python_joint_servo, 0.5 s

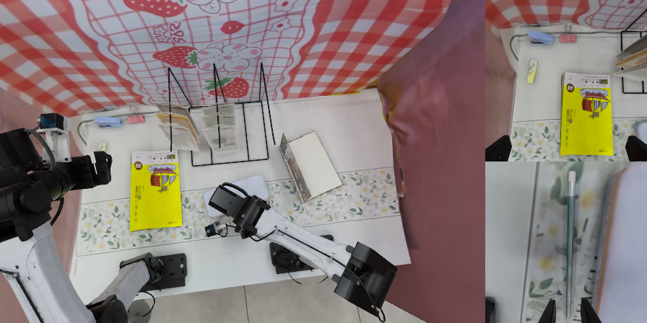R joints 53 75 45 -58 -2 -50, 116 -63 63, -2 5 -100, 98 21 -1, 22. L joints 13 76 98 -83 7 12, 276 272 312, 49 -1 -87, -2 -100 0, 95. Camera 101 -53 910, 22 -3 -98, -12 -99 0
right.servo_j([0.924, 1.312, 0.785, -1.013, -0.043, -0.867])
right.gripper.move(0.022)
left.servo_j([0.219, 1.329, 1.705, -1.450, 0.116, 0.211])
left.gripper.move(0.095)

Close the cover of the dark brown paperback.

right.servo_j([0.652, 1.132, 0.830, -1.236, -0.085, -0.773])
